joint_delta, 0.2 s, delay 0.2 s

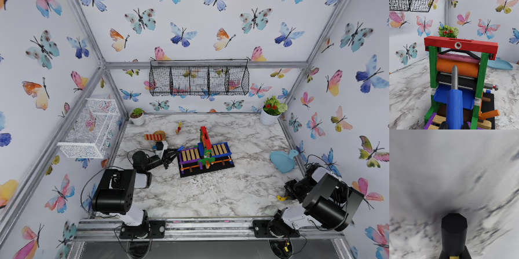R joints -43 84 41 -57 -5 27, 135 -404 17, -7 19 -98, -94 -35 -1, 9. L joints -2 91 21 74 62 -7, 311 150 181, 45 -89 2, -89 -45 6, 12. Camera -117 68 881, 63 0 -78, -1 -100 0

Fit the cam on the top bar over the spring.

R498478523454500499491 L500500500500500500488
